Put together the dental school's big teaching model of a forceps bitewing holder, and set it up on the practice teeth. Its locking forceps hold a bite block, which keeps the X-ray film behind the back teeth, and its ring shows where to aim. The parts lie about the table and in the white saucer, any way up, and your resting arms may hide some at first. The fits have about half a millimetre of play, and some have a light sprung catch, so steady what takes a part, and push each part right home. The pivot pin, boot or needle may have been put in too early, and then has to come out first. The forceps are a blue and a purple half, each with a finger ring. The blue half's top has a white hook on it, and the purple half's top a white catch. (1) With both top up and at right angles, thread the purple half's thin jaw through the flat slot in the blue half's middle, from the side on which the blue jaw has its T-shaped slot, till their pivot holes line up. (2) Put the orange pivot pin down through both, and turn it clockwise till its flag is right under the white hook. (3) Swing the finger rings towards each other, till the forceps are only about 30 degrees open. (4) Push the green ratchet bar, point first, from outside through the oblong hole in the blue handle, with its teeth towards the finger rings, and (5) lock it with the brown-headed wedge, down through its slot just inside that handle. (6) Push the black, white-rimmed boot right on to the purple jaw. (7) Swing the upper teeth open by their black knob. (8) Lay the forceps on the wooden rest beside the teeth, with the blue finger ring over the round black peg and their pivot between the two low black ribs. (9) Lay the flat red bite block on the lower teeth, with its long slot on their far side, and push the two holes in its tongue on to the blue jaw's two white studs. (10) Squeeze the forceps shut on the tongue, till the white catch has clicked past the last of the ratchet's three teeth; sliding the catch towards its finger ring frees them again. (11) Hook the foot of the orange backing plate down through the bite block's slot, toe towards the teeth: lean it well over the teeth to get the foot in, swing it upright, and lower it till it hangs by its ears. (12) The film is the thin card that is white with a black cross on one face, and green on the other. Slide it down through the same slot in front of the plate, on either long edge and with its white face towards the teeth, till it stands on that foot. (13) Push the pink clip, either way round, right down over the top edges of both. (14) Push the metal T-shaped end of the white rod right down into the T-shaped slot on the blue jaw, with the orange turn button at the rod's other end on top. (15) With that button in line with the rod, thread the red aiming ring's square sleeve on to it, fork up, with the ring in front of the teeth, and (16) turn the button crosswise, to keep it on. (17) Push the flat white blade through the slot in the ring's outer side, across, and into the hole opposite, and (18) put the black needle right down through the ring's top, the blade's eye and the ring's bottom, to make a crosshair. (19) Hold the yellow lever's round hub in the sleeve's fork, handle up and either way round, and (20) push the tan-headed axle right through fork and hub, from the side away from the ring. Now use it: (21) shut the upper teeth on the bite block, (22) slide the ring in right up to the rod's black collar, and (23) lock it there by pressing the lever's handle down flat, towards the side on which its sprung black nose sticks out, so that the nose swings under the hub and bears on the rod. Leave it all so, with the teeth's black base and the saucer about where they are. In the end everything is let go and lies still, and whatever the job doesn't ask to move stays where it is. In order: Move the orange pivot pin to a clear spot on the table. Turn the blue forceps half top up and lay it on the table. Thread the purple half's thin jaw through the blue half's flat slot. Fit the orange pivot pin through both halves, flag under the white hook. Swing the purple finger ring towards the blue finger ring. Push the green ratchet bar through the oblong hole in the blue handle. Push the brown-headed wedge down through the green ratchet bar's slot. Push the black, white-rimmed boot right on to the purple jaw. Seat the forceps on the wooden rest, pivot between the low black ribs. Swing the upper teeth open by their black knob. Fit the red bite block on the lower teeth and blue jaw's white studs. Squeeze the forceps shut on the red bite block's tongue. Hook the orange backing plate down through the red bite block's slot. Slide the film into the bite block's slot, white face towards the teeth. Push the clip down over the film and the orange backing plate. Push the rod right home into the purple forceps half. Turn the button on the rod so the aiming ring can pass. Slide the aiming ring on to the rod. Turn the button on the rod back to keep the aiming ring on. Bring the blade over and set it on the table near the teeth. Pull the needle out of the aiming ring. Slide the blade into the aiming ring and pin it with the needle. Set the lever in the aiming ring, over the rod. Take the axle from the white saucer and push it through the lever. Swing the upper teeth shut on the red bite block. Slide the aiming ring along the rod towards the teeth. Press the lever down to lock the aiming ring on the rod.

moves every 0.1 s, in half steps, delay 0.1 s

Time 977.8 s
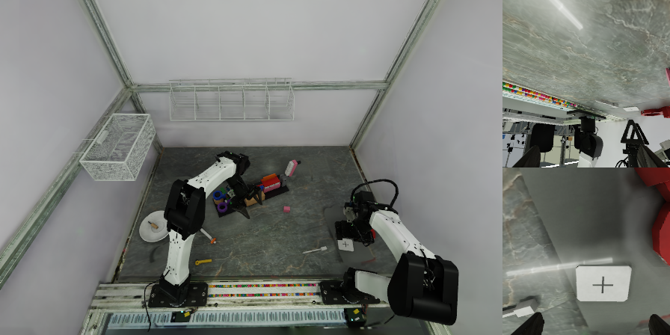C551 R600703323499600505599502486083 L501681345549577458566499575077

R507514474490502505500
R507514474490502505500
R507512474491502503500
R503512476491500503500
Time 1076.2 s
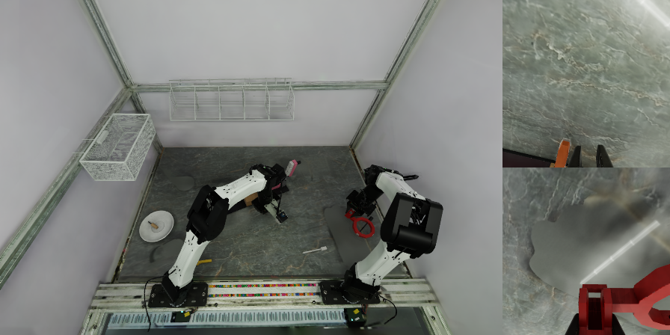C551 R605698347482598501567513427020 L518697355516598491420508440012

R435460513557476485490 L494470501493460460500
R438466519559478486490 L497470501493460460500
R439470521560480484490 L502470501492462457500
R442472524562480485490 L501472503492460457500
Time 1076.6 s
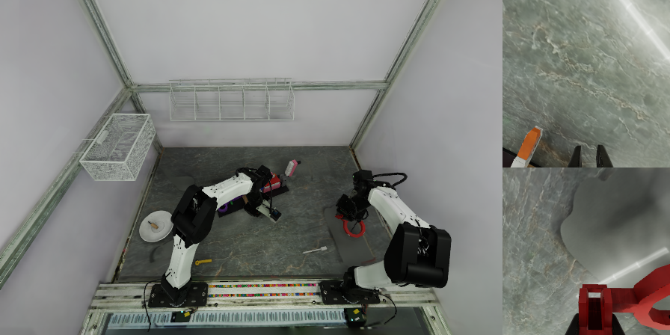C551 R592695343485597520578524442020 L511699353531594488436512424012

R442472527563482483490 L501472503492460457500
R443470533565484484490 L500470504494460458500
R441468536566484485490 L501468506494462458500
R440466538568486487490 L500466507494462458500
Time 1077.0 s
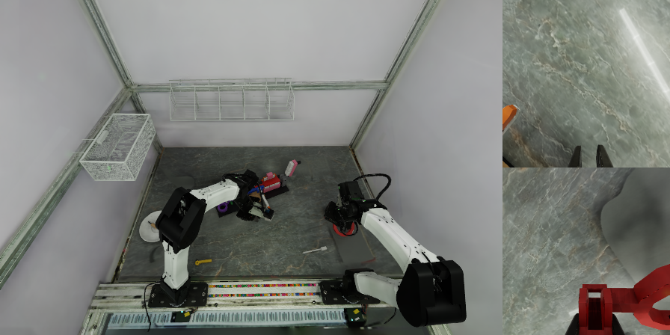C551 R580696340486591539588529462020 L504701349546588488455511411012

R441462540570486488490 L501466510494460458500
R436458540573486490490 L497470508494462458500
R434456541574486493490 L496470507495462459500
R430460536570484495490 L496470507495462459500
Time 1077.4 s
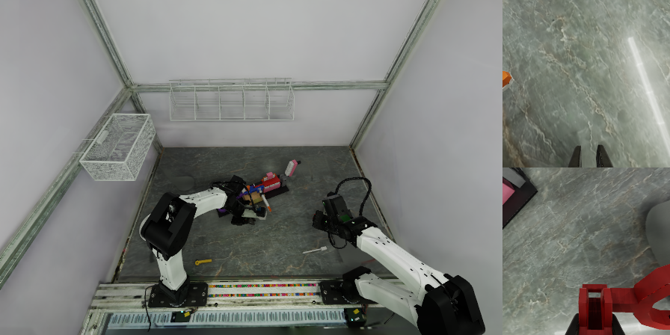C551 R568698339484581557594529485020 L498704346560580492477508403012

R427462532566484497490 L495470508495462459500
R439454537563490502490 L498468511498468466500
R447444542561496508490 L499470513501476472500
R454436546559500512490 L501470513503482476500
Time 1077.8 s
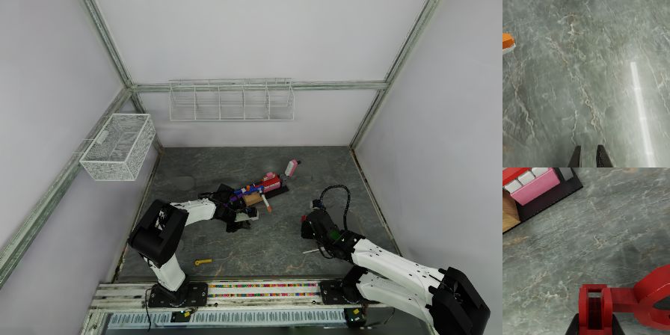C551 R558700338479570568597526504020 L494706342569572498496501400012

R455434545557498511490 L498476511504484479500
R451434540556496512490 L501476510506488483500
R451432535556496512490 L506472516509494487500
R451430533555496514490 L510468521512498489500
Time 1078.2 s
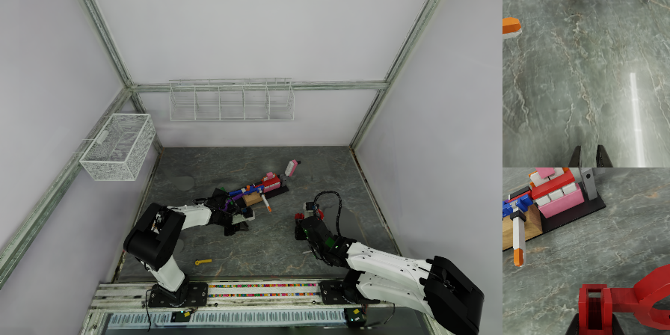C551 R552699340475558578596523514020 L492707340573569501503498400012

R449426531554496516490 L510468521512500489500
R439438525557490515490 L509470520512500489500
R425452516559484512490 L509470520513500491500
R423470512555482507490 L509474515512500493500
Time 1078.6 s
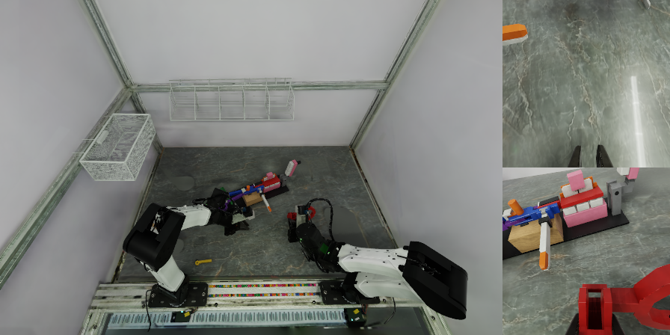C551 R543702340469547582595516527020 L492706341574567502504500400012

R430464517553484510490 L505482510508500495500
R438448522551488516490 L505490508
R449442527545492522490 L502498504
R458446528535494523490
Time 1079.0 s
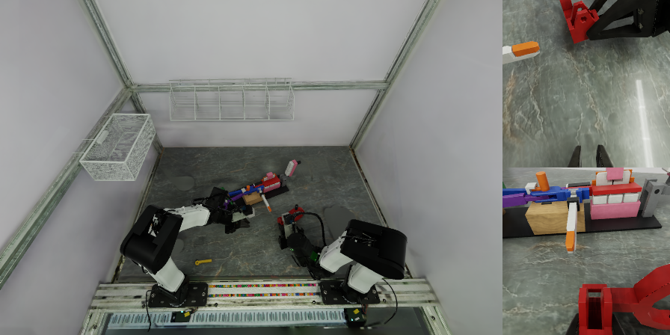C551 R535709341463538585592502539020 L493703342576565505504503400012

R464450527528496523490
R468452524522496521490
R471456519520496520490
R476460518517498518490
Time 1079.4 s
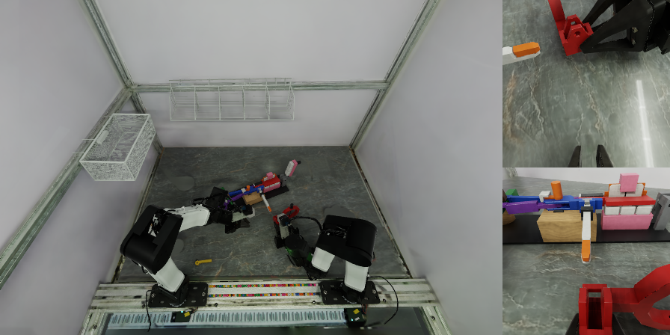C551 R531709343460532586591501542020 L493703343576565505504503400012

R481466519515500517490
R484470518515500514490
R486474517513500513490
R490474515511500512490
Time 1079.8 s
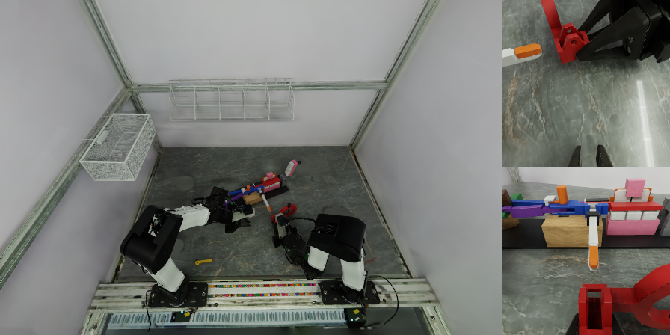C551 R529710344459529586590501543020 L493703343576565505504503400012

R494472513509500513490
R496472509507500512490
R497472508507500512490
R497472508507500512490
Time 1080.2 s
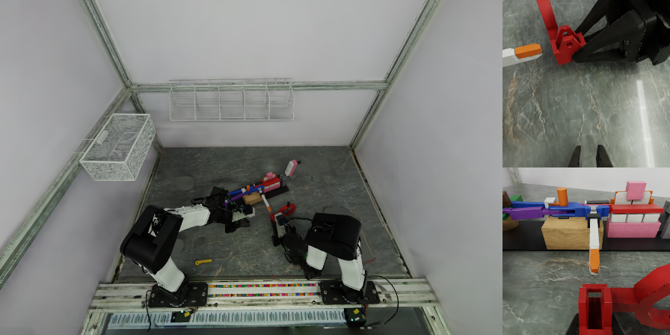C551 R529710345459528587590500543020 L493703343576565505504503400012

R497472508507500512490
R496474507507502512490
R497476505506502509490
R498478503506502509490
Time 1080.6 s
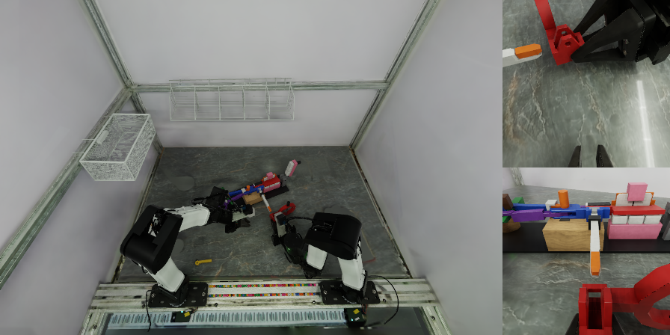C551 R529709346458527586590502544020 L493703343576565505504503400012

R498482503506502506490
R499486502504502505490
R502492501
R502496501
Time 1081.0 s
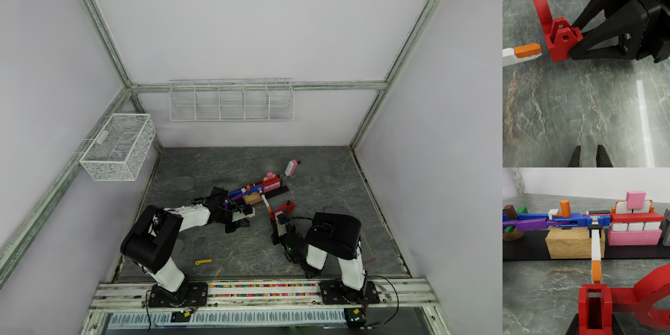C551 R528707346457524587590504544020 L493703343576565505504503400012

R502496501
hold
hold
hold
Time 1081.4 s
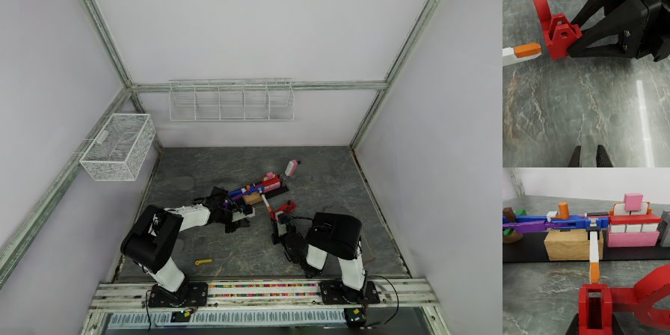C551 R528707346458523588590504543020 L493703343576565505504503400012

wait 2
R501504498
R500506500499498497490
R501506503
R499506502
R497506501
R497506501
R497506501
R497506501
R497506501
R497506501
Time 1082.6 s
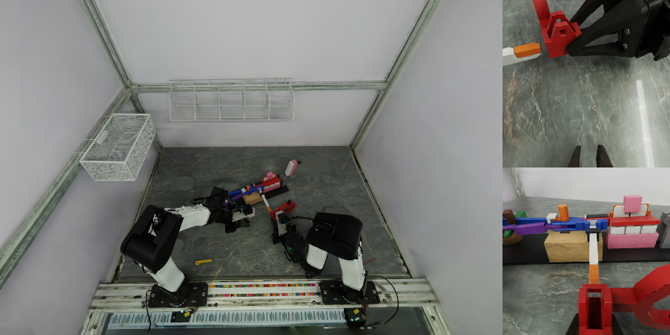C551 R528706347458523587590504543020 L493703343576565505504503400012

R498506499
R498506499
R500504500
hold
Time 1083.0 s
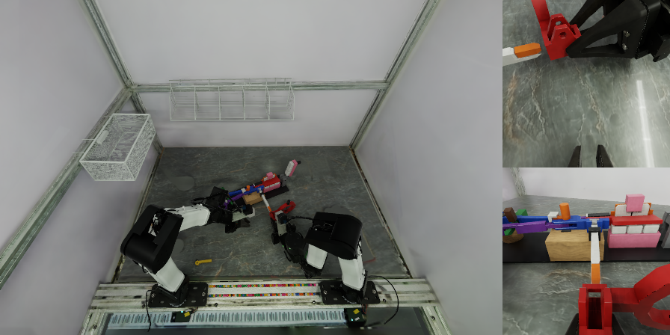C551 R528707346457524587590503544020 L493703343576565505504503400012

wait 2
R501502503
R500502504497500501490
R498502506
R496500509
R495498508
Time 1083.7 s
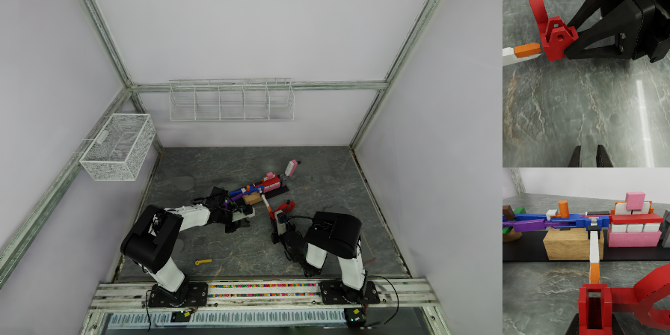C551 R528707347457525587590503543020 L493703343576565505504503400012

R494496510
R495496508
R495496511502500501490
R497496508
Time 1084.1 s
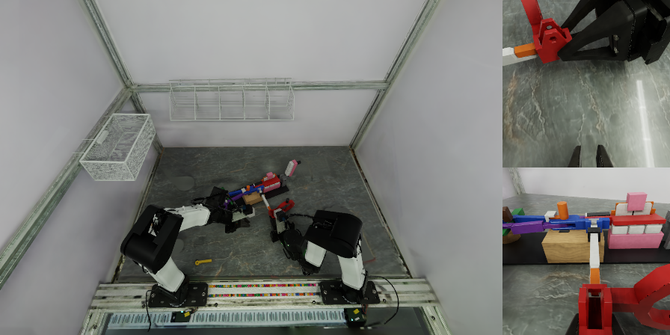C551 R527707349457525587590504543020 L493703343576565505504503400013

R498496503
hold
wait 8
R494498510
R488500519
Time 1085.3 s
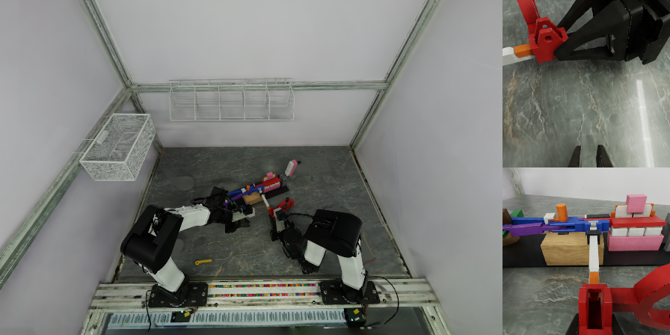C551 R527707350457524587590503543020 L493703343576565505504503400013

R487502527
R489504528
R492508523
R490508520
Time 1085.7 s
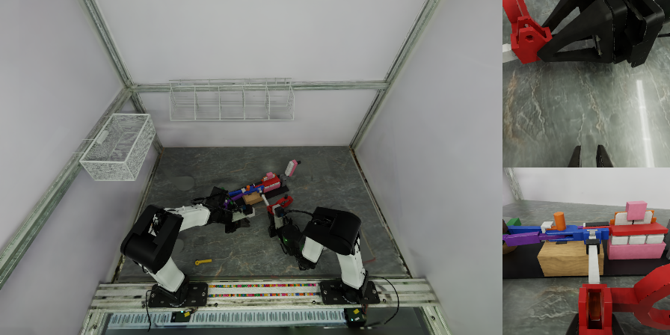C551 R525706354458522588591504542020 L493703343576565505504503400013

R491510518
R491508518
R493508515499500497490
R494506513
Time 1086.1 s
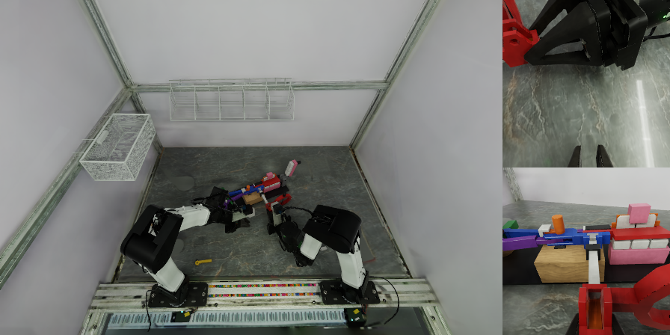C551 R524706357457523587590504543020 L493703343576565505504503400013

R495504511
R499500509
R498502506
R500502504
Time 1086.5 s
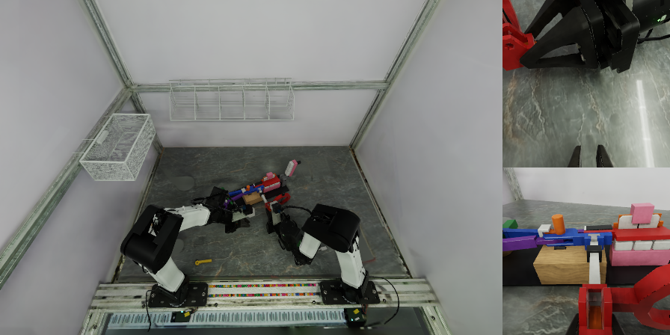C551 R524707358457522588590504543020 L493703343576565505504503400013

R500502504
R500502504
R500502504
hold
hold
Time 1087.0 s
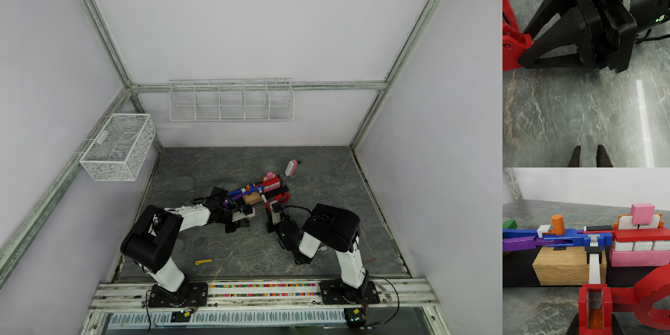C551 R523707358457523588590504543020 L493703343576565505504503400013

hold
hold
R500504500497500498490
R500506500495498497490
R497502505
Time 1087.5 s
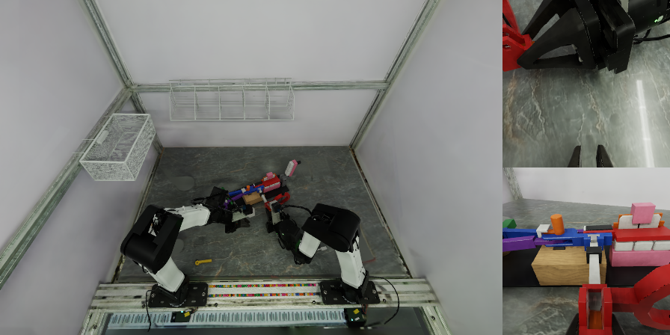C551 R523707358457524587590503543020 L493703343576565505504503400013

R496498509
R495496511498498499490
R495496511
R495496511500500500490
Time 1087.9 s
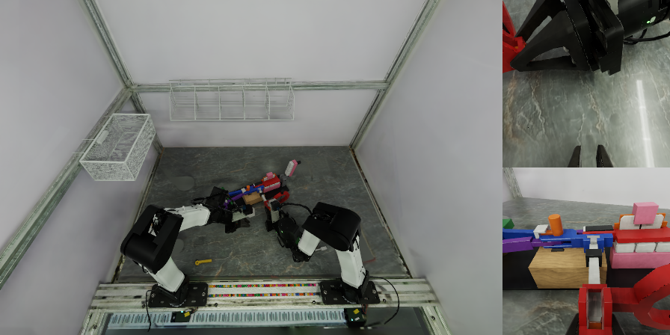C551 R523707360457524587590504543020 L493703343576565505504503400013

R495496511
R496496507
hold
hold
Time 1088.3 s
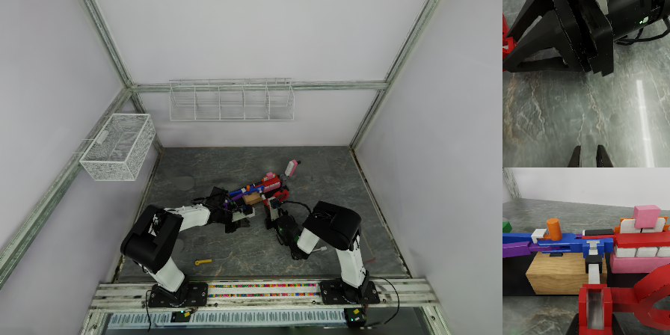C551 R522707362457524587590504543020 L493703343576565505504503400013

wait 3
R497498505
R494498510
R492498512502498501490
R493500515
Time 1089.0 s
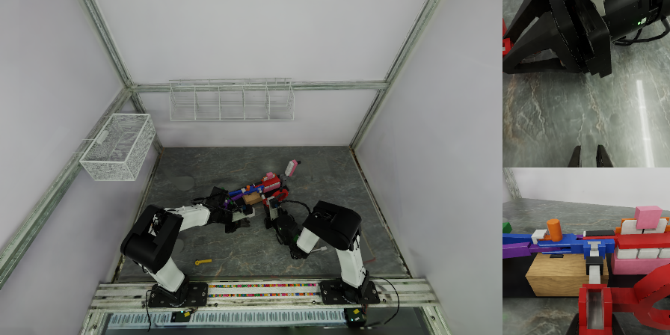C551 R521706363457524587590504543020 L493703343576565505504503400013

R495502516
R495500516
R496502509
R498502503
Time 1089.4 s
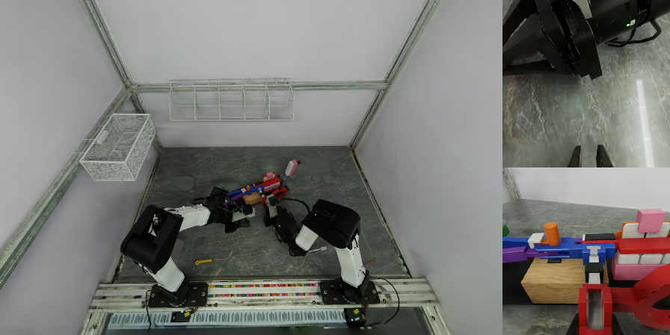C551 R521706365457524587590504544020 L493703343576565505504503400013

hold
hold
hold
hold
hold
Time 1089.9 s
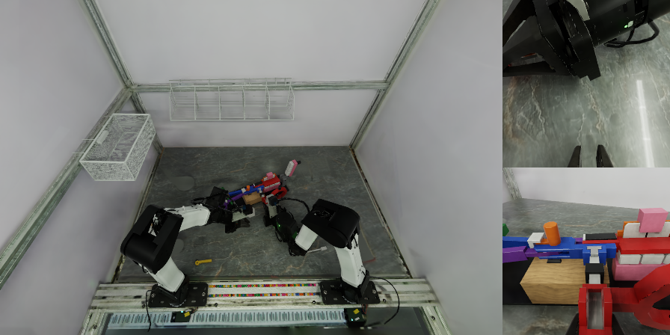C551 R520707365456524587590503544020 L493703343576565505504503400013

hold
R500498500502502501518
R500498500502502501518
R502498501502502501514
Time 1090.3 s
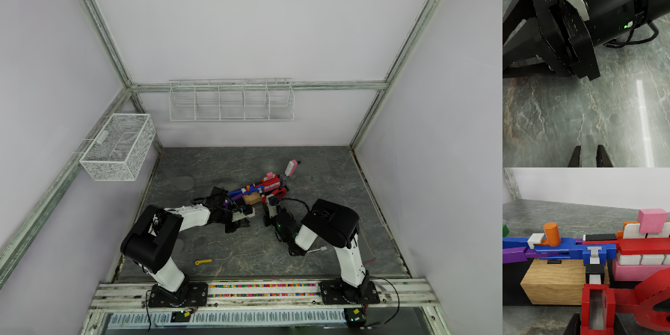C551 R520706365456522587590504544036 L493703343576565505504503400013

R503504499
R503506499
R503506499
R508500488
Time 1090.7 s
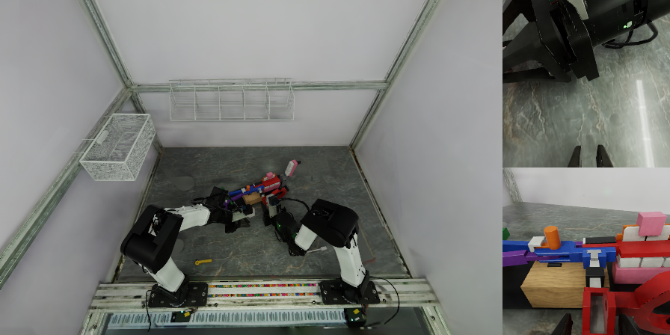C551 R520706366457522587590504544037 L493703343576565505504503400013

R512498481
R516496475
R513488475
R507478478
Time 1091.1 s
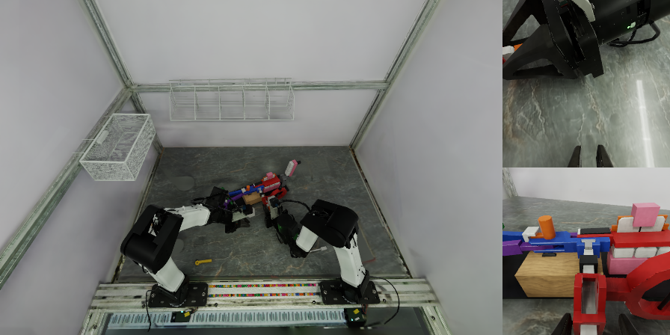C551 R523709363458525587590502543037 L493703343576565505504503400013

R505472482503500507500
R505474482503500507500
R506478480
R505480484
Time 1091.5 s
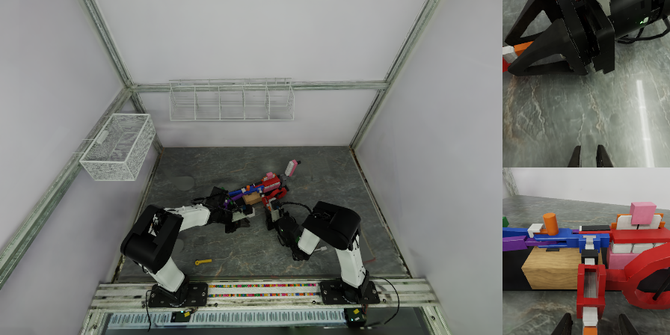C551 R524707361458525587590502543037 L493703343576565505504503400013

R503480488
R502480494503500507500
R500480496501500506500
R500482496
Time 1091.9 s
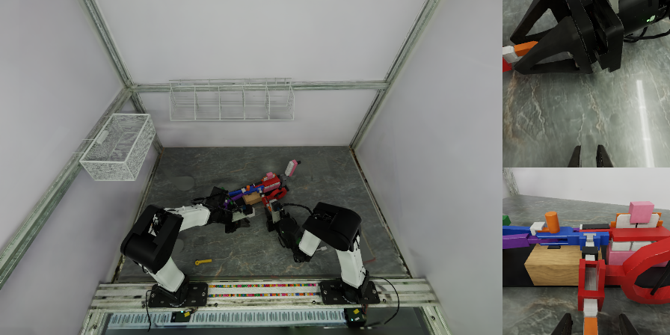C551 R524707360458524587590502543037 L493703343576565505504503400013

R500484496
R500490496
R500498496
R499502497
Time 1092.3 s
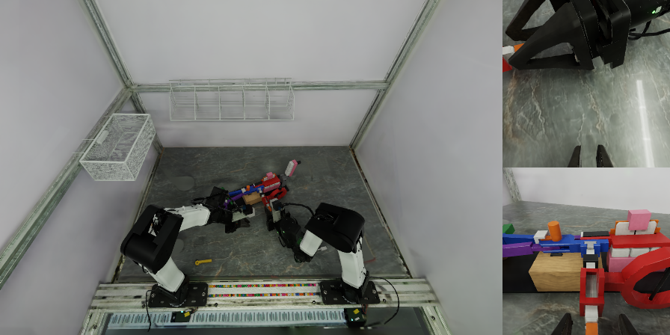C551 R524705359457522588590503543037 L493703343576565505504503400013

hold
R501504498
hold
hold
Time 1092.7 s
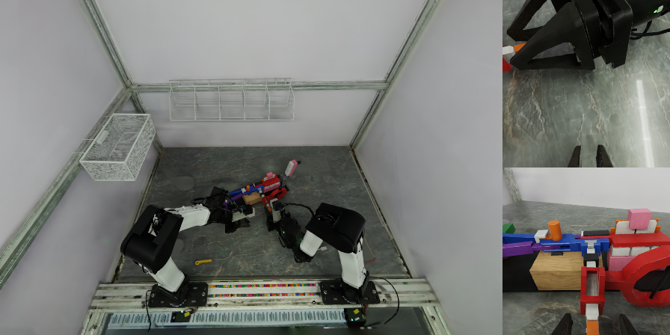C551 R524705359458523588590504543037 L493703343576565505504503400013

hold
hold
R505512496490500494493 L484490495497496501500
R508522491478500486493 L469482489497494501500
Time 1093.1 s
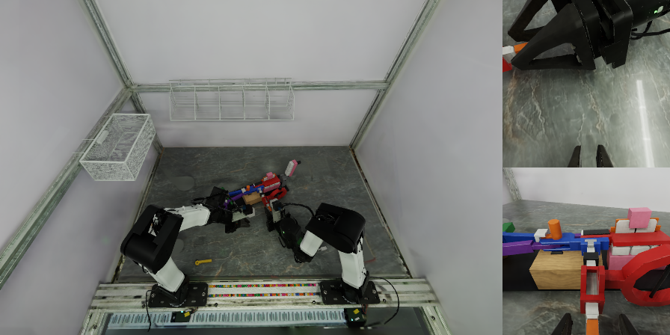C551 R524705359458524587590503543035 L493703343576565505504503400013

R510532488468498479500 L455474485496490502500
R512544484461498475500 L449468479496490502500
R503524492461498480500 L437460476497488501500
R494496501464498486500 L424454478497484501500
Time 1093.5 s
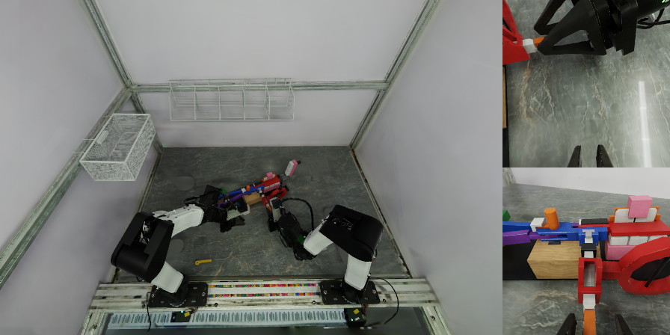C551 R525706357460539583591502542031 L485698343575566510511503401013

R496492500465498487500 L429456478498484499500
R504508493465498485500 L444462476497488498500
R514536485460498477500 L456472472495494497500
R516544482459498476500 L460476474495494497500
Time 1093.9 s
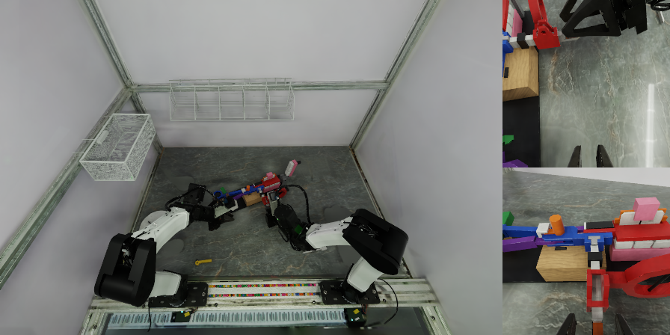C551 R524701357462551577591504542031 L474690342573566520522505403013

R516534482459498479500 L474482478
R515524481461498480500 L490486482
R517520478460498481500 L503490485499506494500
R518522476460498481500 L505492489500504496500
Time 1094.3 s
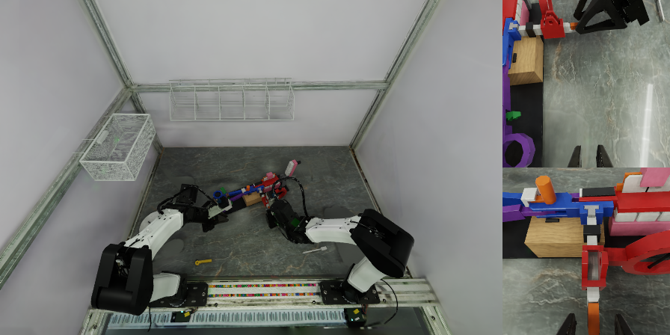C551 R525703355467567567591502542031 L470689341572567521525503403013

R515510481458500480500 L504490491500504496500
R509496487457500482500 L503490495
R508488488453500481500 L502494497
R514498483447500478500 L501496498
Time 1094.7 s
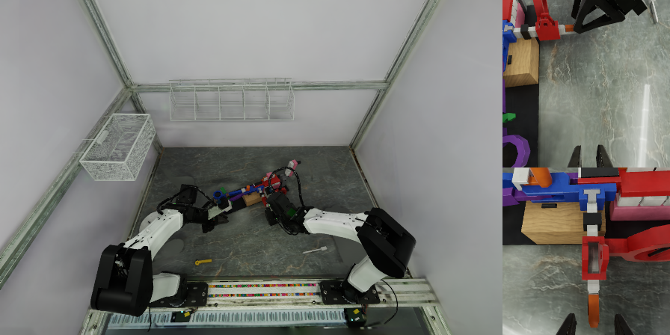C551 R525699356471578556591504541031 L471689340573565519523502403013

R523514472442498472500
R525524464437498469500
R525520464437498469500
R523512465438500470500
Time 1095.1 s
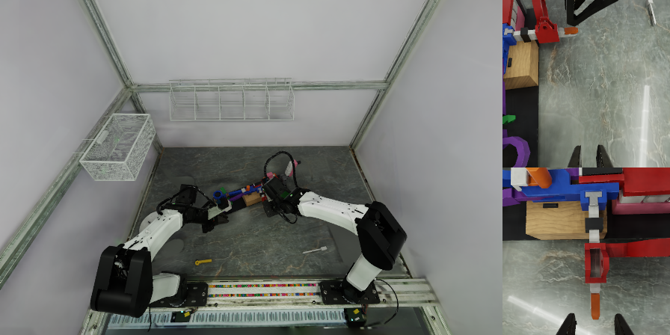C551 R524695356480591536591504541031 L471688340574565519523503403013

R527512462443500473500
R530516457449500477500
R533518457453500477500
R530514460455500478500
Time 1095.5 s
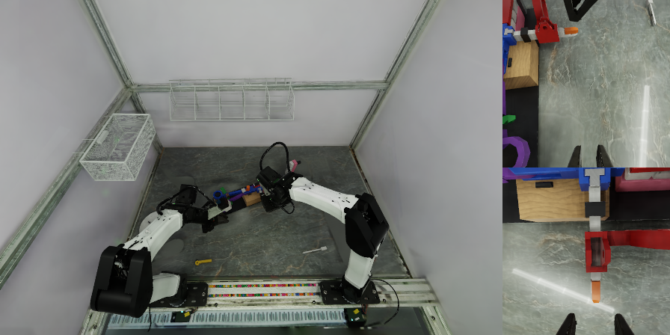C551 R526694354489598518592503539031 L471688340574565519523503403013

R517510478463500483500
R509510489472500489500
R505510496478500490500
R504512498481498493500
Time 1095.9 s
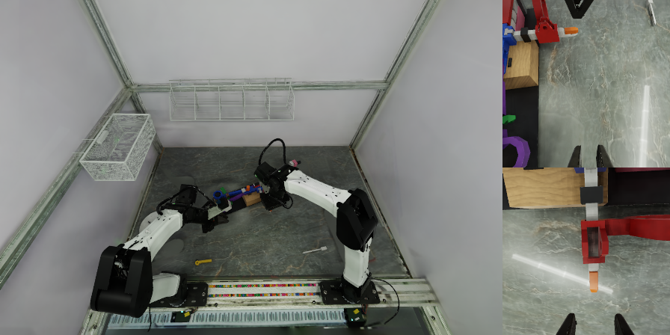C551 R525692355493599509592503538031 L471688340574565519523503403013

R503510499483498494500
R502512501484498495500
R501510503484500495500
R502512501484498495500
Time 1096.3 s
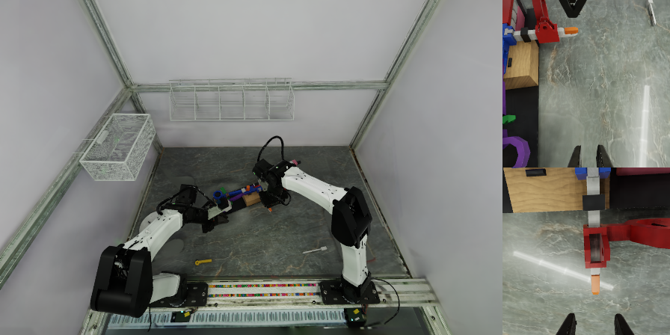C551 R524691356493600507592504538031 L471688340574565519523503403013

R507516497487498494500
R510518492487498494500
R510518492487498494500
R510518492487498494500
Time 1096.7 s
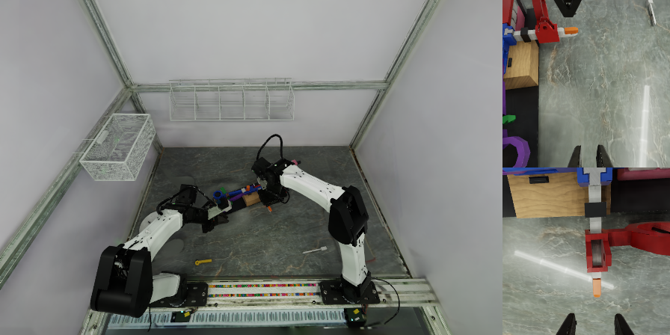C551 R523691357494600506593504538031 L471688340574565519523503403013

R509518494489498495500
R506514494491498496500
R503508495494500498500
hold
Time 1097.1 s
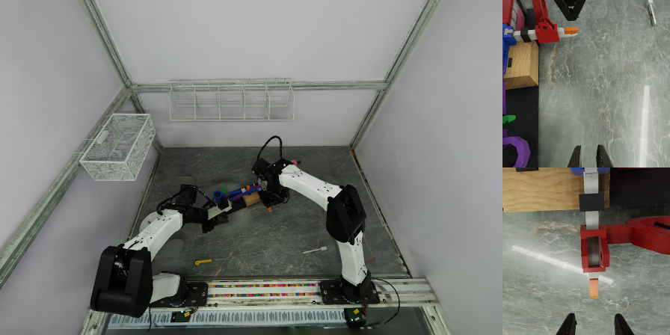C551 R525693356496600501592503538031 L471688340574565519523503403013

hold
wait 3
R497512505502500501500
R496524507502500504500
R495532508
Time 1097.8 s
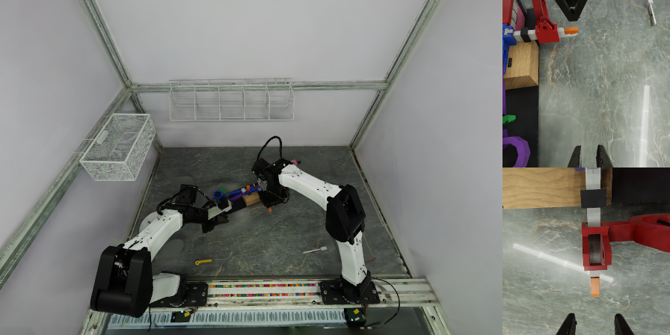C551 R524693357495600501592504538031 L471688340574565519523503403013

R496532507
R497530505
R499528502
R504530498
